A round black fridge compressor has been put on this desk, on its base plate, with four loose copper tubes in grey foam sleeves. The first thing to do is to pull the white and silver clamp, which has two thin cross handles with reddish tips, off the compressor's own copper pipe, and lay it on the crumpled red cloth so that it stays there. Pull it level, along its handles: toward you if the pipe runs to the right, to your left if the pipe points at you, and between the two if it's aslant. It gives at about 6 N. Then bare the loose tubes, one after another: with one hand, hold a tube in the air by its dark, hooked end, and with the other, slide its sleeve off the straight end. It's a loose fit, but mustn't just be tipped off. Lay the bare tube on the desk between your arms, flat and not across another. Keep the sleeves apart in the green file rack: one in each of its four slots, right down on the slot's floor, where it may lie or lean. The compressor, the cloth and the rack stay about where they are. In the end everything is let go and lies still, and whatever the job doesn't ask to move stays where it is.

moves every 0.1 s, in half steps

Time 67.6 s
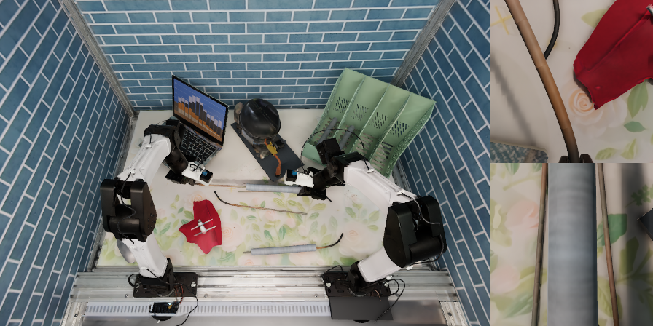C559 R551707345449586504508499600018 L454703351523596487457498410005

R607498460497490500490 L501500494
R606498459497488500490 L501500494
R605498460497490503490 L499500496
R602496460497490503490 L499500496
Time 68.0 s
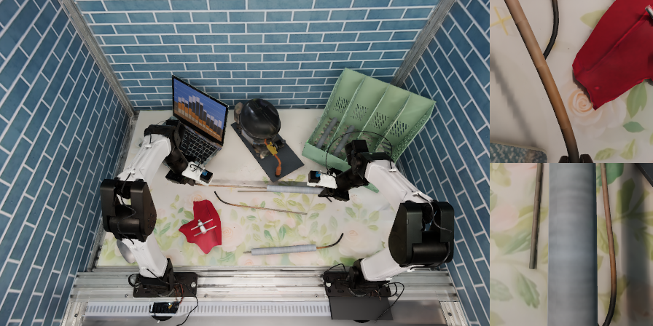C559 R569707344450586505507498600018 L454703351523596487457498410005

R598496465496496501490
R595496473494502502490
R584486488494534502490 L524510491502496499496
R574480498494564502490 L548518483504492499496
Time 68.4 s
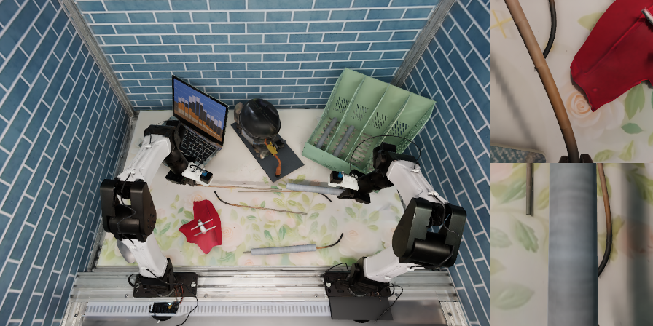C559 R585707343450586510518499598018 L455704349523596486456498410005

R551470496494586502490 L585532461504488499496
R535464492494598502490 L616540448507486499496
R527464488494604502490 L632548440507484496496
R529470491493608504490 L636550442509482495496
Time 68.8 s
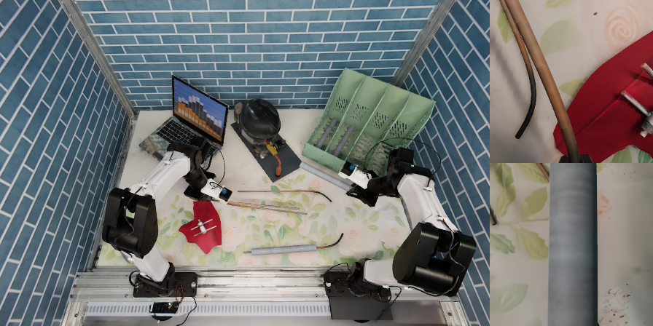C559 R591701342460586531559498581018 L472709336521596484454496411005

R534476490493610504490 L638552448511482494496
R538476492494612505490 L643554449512484493496
R540480492497612503490 L614572468511486491496
R542482494498612501490 L583592484511488491496
